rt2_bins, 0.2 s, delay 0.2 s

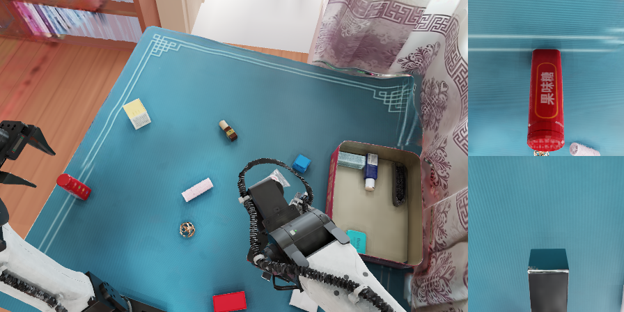R 186 -33 77, 3 4 -100, -12 -99 -4, 15. L 203 456 132, 1 -37 -93, 100 2 1, 67. Camera 94 18 699, 40 13 -91, 30 -95 0

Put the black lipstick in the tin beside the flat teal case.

0 134 114 131 128 132 157 232 128 128 128 128 128 128 70
